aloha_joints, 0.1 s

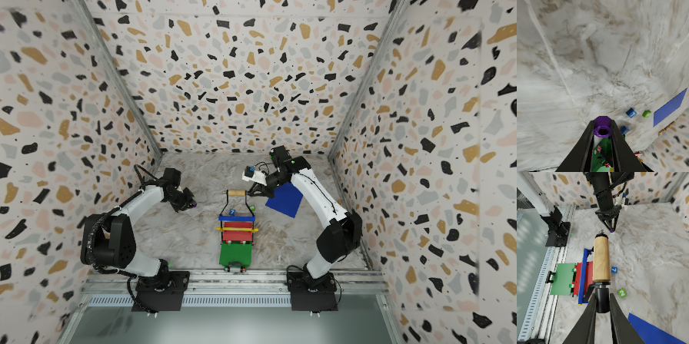R joints 24 94 93 -68 -45 -55, 273 -48 258, -5 75 -66, 100 0 -7, 18. L joints -4 87 59 -46 17 -47, 310 235 90, 24 -32 -92, 61 -69 40, 22. Camera -133 -52 872, 64 -3 -76, 0 -100 4
[-0.070, 1.521, 1.022, -0.801, 0.305, -0.816, 0.24, 0.427, 1.636, 1.630, -1.187, -0.788, -0.962, 0.19]

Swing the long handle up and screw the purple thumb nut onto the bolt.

[-0.078, 1.421, 0.988, -0.719, 0.417, -0.731, 0.00, 0.490, 1.501, 1.541, -1.143, -0.719, -0.888, 0.00]
